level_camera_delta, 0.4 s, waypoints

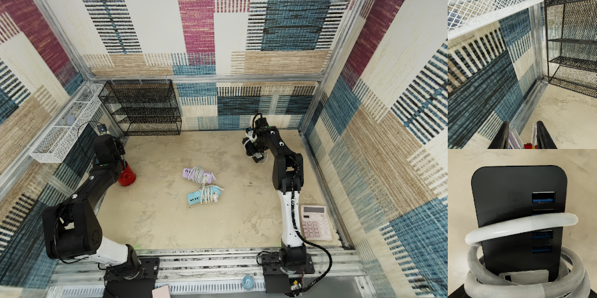R 162 838 665, -15 94 31, 90 1 43, 72. L -525 635 553, -57 29 77, 82 20 54, 29. Camera 890, -1 78 63, 100 1 0

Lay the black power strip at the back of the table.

R542500530506508503460 L506552498510500507495
